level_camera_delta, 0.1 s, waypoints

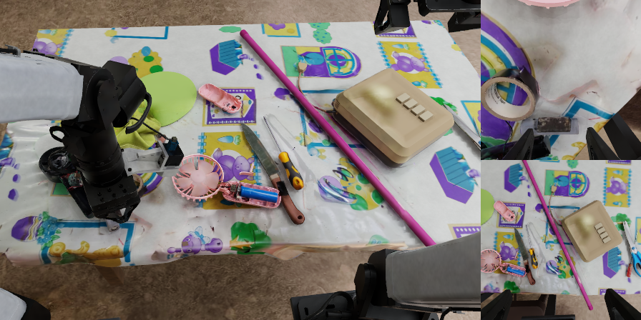R 231 248 386, -4 89 46, 99 0 10, 95. L -171 530 277, -2 100 -7, 45 -5 -89, 53. Camera 570, 5 82 58, 100 -6 0

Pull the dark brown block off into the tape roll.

L499504504501499499499
